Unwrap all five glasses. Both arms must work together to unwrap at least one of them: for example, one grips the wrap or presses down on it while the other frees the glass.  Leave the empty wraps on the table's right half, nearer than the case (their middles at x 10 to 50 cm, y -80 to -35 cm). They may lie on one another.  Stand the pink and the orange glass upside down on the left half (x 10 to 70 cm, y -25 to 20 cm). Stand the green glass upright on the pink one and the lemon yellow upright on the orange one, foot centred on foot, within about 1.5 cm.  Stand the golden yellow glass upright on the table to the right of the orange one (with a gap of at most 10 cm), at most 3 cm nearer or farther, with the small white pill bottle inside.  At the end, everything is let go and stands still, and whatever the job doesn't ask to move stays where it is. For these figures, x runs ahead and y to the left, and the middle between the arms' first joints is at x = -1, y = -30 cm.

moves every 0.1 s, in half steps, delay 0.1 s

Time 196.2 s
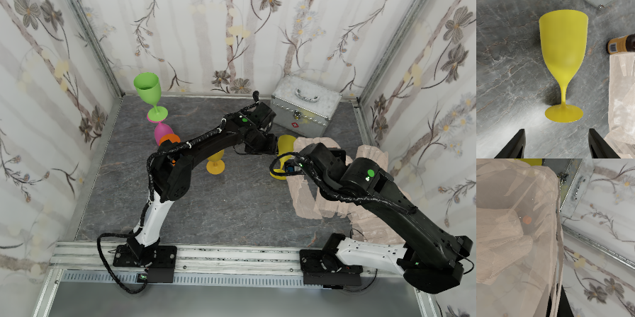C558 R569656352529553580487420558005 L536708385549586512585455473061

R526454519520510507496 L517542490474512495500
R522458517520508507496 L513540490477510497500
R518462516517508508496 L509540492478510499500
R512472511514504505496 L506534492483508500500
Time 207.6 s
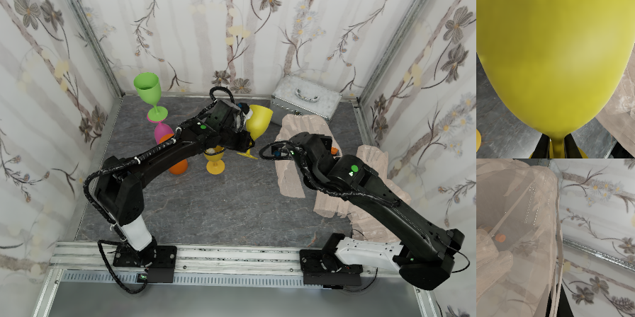C558 R558653364525540588490410543005 L516686380565570531573456447016

R443522525508492503496 L442434507541496486490
R453528522508492503496 L442436507541496486490
R457536520506492502496 L438440503542496487490
R452548521506492499496 L420442497545496487490
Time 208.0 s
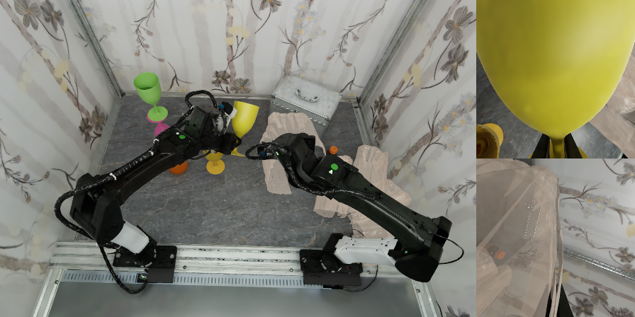C558 R550656367521538590491409540005 L506681379567562541572460443016

R460538517503492500496 L437442500538496489490
R471550515504494501496 L443436499541498486490
R482562514 L441438495541500486490
R486576515 L427448490541498486490
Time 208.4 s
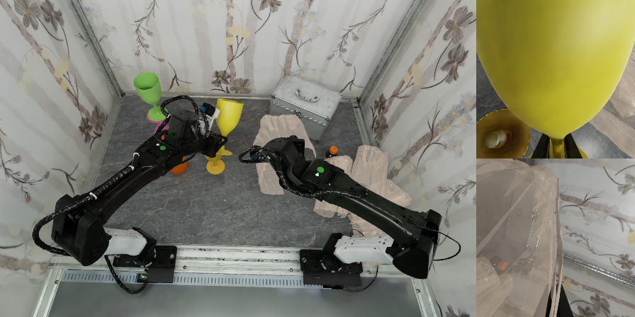C558 R545663370519536591489408539005 L495677378567553552573466441016

R489570514 L423440489545498487490
R486562515504496505496 L425434486548500486490
R488566516504496505496 L424434485548502486490
R490552513502496504496 L450444487540504490490
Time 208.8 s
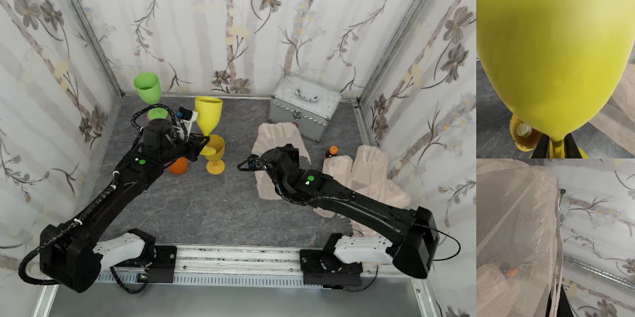C558 R544676371519536592487408538005 L479673377566540564575472440016

R491560516 L454452478542504491490
R490568517501496506496 L451462468544504491490
R492580517 L442468464544500491490
R491590516 L444470458549498492490
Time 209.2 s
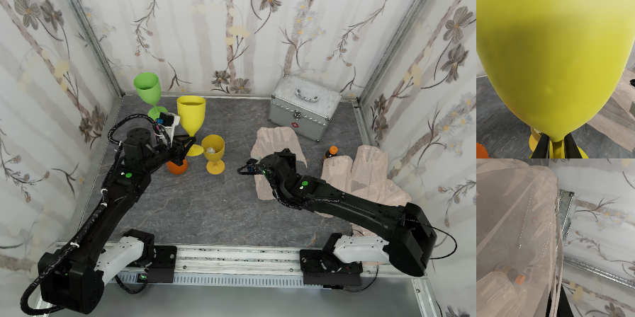C558 R544686373519535592488408538005 L469670374565528570576477439015

R491588516500496503496 L457474450550500493490
R491580516502496504496 L464484448549500495490
R492582511502496504496 L464488445549498495490
R495590504 L463486442551496496490
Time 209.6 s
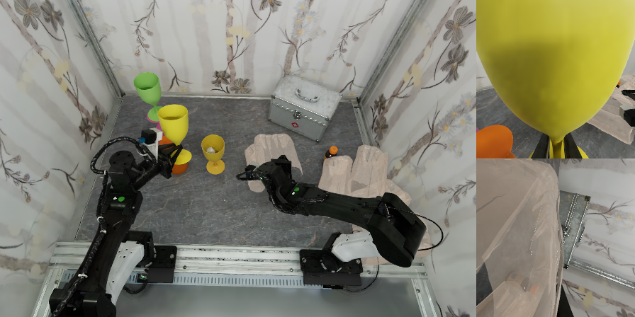C558 R543697374519535592489408537005 L461672368563515576578484439015

R498576499497494500496 L472482454544498495490
R502580487495494496540 L482482461537500498490
R507596470490494490540 L485482466532502497490
R506602469490494490540 L491484473524502498490
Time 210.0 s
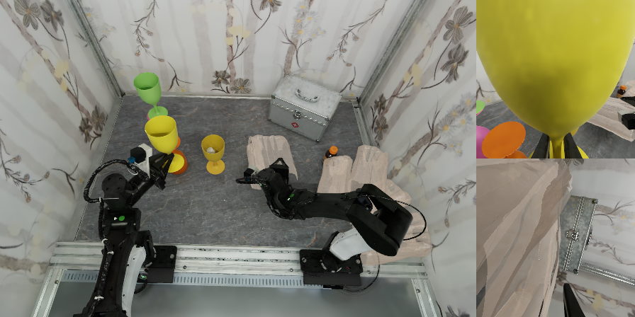C558 R543709375519533592492407535031 L454673361560498580580494440015

R500580477497496500540 L497482480518502499490
R496544482504498508539 L505480486513504500490
R498522479506498509519 L503484490513502500490
R503506457506500509500 L502486491510502500490
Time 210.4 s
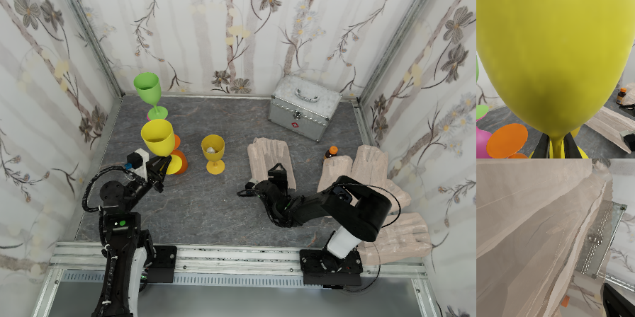C558 R544721372519537591486410540086 L453672359560493580580497440015

R510504437504500505500 L502488491510502500490
R516498422 L500492493507500500490
R526494419 L498496496
R532474434500506497500
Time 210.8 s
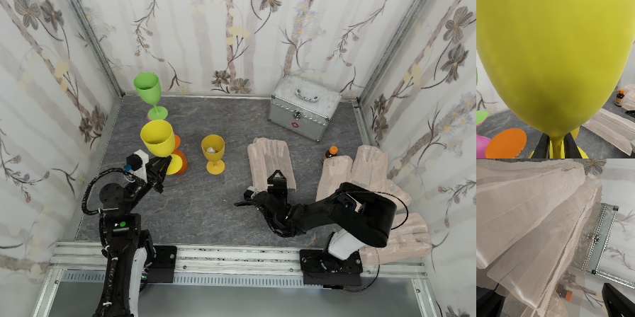C558 R542721364515535592489408537089 L454671358561490579579499439015

R537460451498508493500
R535466471497508490500
R528462483497506490500
R525470487497504488500
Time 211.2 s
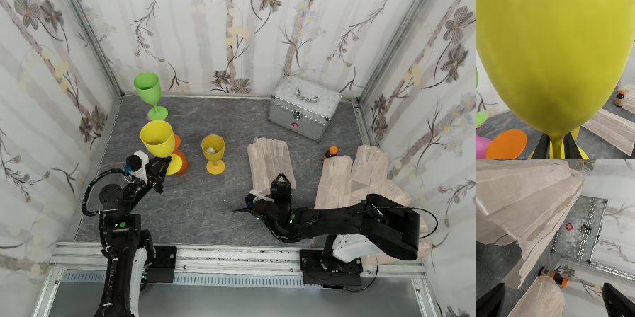C558 R543713356514535593493407536089 L454670358561490579579500439015

R521466488496502489500
R514466491499502492500
R512472491499500492500
R512482491497500490500
